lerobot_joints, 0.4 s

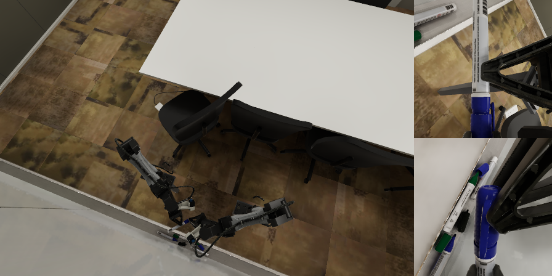R joints 59 57 24 -2 11 -83, 188 -62 129, 58 58 -57, 39 42 82, 13. L joints -53 74 36 -2 23 -34, 159 -11 132, 11 -80 -60, -54 -55 64, 17. Camera 92 55 1305, -33 -12 -94, -34 94 0
{"right_j1.pos": 59.0, "right_j2.pos": 57.2, "right_j3.pos": 23.6, "right_j4.pos": -1.8, "right_j5.pos": 11.3, "right_j6.pos": -83.4, "right_grip.pos": 14, "left_j1.pos": -53.3, "left_j2.pos": 74.3, "left_j3.pos": 35.8, "left_j4.pos": -1.8, "left_j5.pos": 22.9, "left_j6.pos": -34.0, "left_grip.pos": 18}

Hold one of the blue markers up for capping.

{"right_j1.pos": 61.1, "right_j2.pos": 57.0, "right_j3.pos": 24.7, "right_j4.pos": -1.8, "right_j5.pos": 4.5, "right_j6.pos": -83.3, "right_grip.pos": 0, "left_j1.pos": -52.7, "left_j2.pos": 74.1, "left_j3.pos": 37.2, "left_j4.pos": 1.9, "left_j5.pos": 20.1, "left_j6.pos": -34.2, "left_grip.pos": 0}
